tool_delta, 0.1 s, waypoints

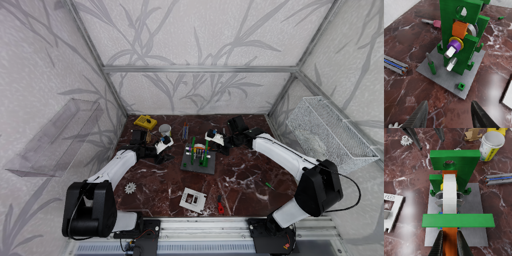R 101 620 378, -72 68 12, 16 0 99, 17. L -110 648 366, 78 56 29, 36 -1 -93, 54. Camera 800, 0 77 64, 100 0 0

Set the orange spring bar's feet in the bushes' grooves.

R500498500500501501517 L500500500500500500501
